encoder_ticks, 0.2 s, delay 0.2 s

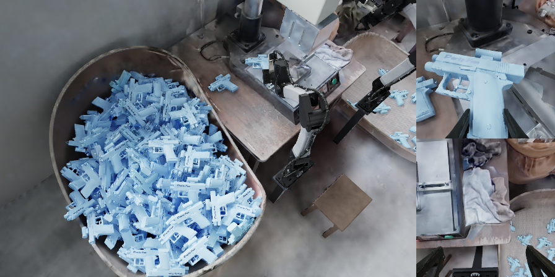R joints -14 78 97 -84 -5 -12, 273 -373 304, 44 -1 -90, -1 -100 0, 93. L joints -28 100 60 12 0 0, 446 84 153, 77 -41 -49, -47 -88 0, 39. Camera -111 961 1319, 35 -30 -89, -65 -76 0
1890,2931,3152,1091,1986,1910,93,1733,3191,2726,2183,2051,2047,39

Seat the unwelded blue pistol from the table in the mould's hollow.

1890,2931,3152,1091,1986,1910,93,1644,3188,2728,2172,2064,2052,0
